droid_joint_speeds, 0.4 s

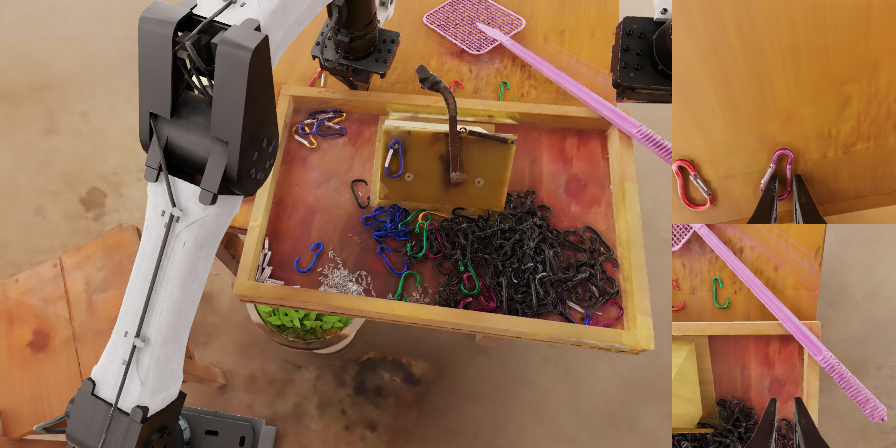R joints 1 107 92 -58 0 1, 420 -225 126, 28 0 -96, -1 -100 0, 14. L joints -16 152 139 -72 0 -3, 505 81 1, 8 -2 -100, -24 -97 0, 13. Camera 53 2 554, 38 13 -92, 16 -98 -8

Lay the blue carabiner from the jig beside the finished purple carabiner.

[0.00, 0.00, 0.00, 0.00, 0.00, 0.00, 0.86, 0.01, -0.89, -1.05, 0.60, 0.09, -0.13, 0.87]
